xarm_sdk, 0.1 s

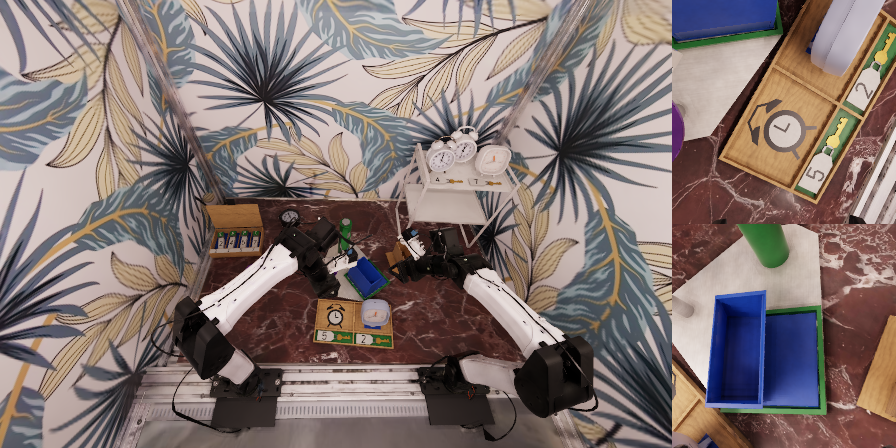R 302 -165 170, 41 51 -75, 55 -80 -24, 84. L 218 66 197, -3 -35 -94, -89 -42 18, 53. Camera -94 68 887, 62 -3 -79, -1 -100 3
right.set_servo_cartesian([302.0, -164.8, 170.0, -162.2, -37.7, 23.5])
right.set_gripper_position(788)
left.set_servo_cartesian([217.6, 65.6, 196.6, 169.2, -17.3, -61.4])
left.set_gripper_position(501)

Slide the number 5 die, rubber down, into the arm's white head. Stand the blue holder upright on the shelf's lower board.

right.set_servo_cartesian([308.9, -109.5, 138.0, -156.3, -25.5, 23.7])
right.set_gripper_position(796)
left.set_servo_cartesian([272.4, 131.7, 178.3, 174.9, -20.7, -47.7])
left.set_gripper_position(431)
